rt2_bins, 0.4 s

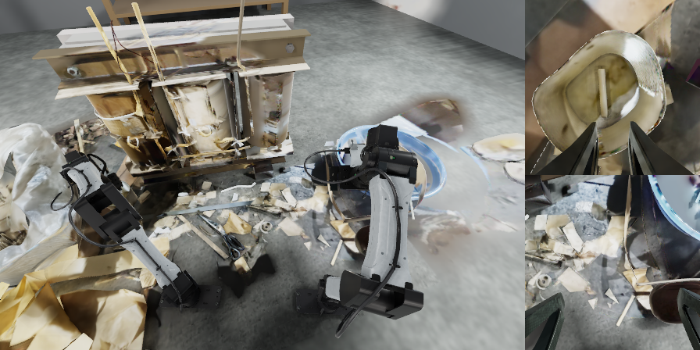R 278 -267 309, 49 2 -87, 3 -100 0, 98. L 344 602 111, 29 18 -94, 65 -76 6, 28. Camera -126 -25 829, 63 3 -78, 4 -100 -1

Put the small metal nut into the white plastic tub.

0 128 128 128 128 128 128 0 101 89 133 131 125 116 133
